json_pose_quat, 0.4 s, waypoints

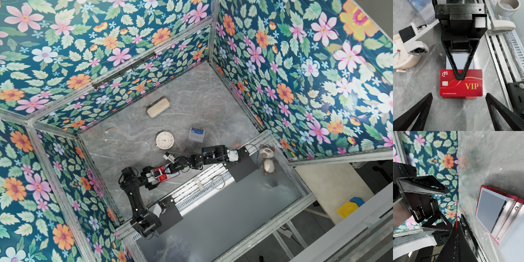R 174 158 84, 15 97 -20, -3 -20 -98, 1. L 184 205 104, -9 -64 -76, -99 16 -2, 94. Camera 51 -19 1388, 18 -12 -98, -54 -84 0
{"right": {"position": [0.174, 0.158, 0.084], "rotation": [0.630, -0.772, 0.058, -0.051], "gripper": 0.001}, "left": {"position": [0.184, 0.205, 0.104], "rotation": [0.256, 0.606, -0.717, 0.232], "gripper": 0.094}}

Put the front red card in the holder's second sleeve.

{"right": {"gripper": 0.000}, "left": {"position": [0.180, 0.203, 0.086], "rotation": [0.256, 0.609, -0.714, 0.234], "gripper": 0.095}}
